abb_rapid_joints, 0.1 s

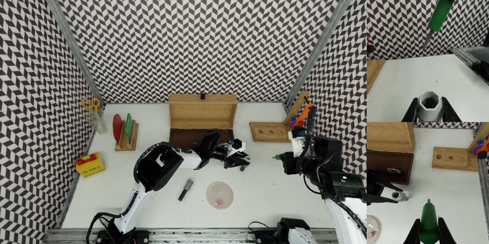R joints -7 44 56 -56 -8 -8, 233 -305 243, 70 7 -71, 9 -100 0, 22. L joints -47 133 80 41 54 10, 286 -202 120, -20 -97 -13, -98 20 0, 31. Camera -119 57 879, 63 1 -77, 0 -100 -2
T_ROB_R: MoveAbsJ [-6.7,44.2,55.7,-56.2,-8.1,-8.2], vmax, fine, tool0;
T_ROB_R: g_MoveTo 21.7;
T_ROB_L: MoveAbsJ [-47.1,132.7,80.1,41.1,53.7,10.2], vmax, fine, tool0;
T_ROB_L: g_MoveTo 31.0;

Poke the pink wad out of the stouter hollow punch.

T_ROB_R: MoveAbsJ [-6.6,43.5,54.5,-54.6,-7.8,-7.6], vmax, fine, tool0;
T_ROB_R: g_MoveTo 0.0;
T_ROB_L: MoveAbsJ [-46.3,136.6,83.0,42.8,58.4,11.4], vmax, fine, tool0;
T_ROB_L: g_MoveTo 0.0;
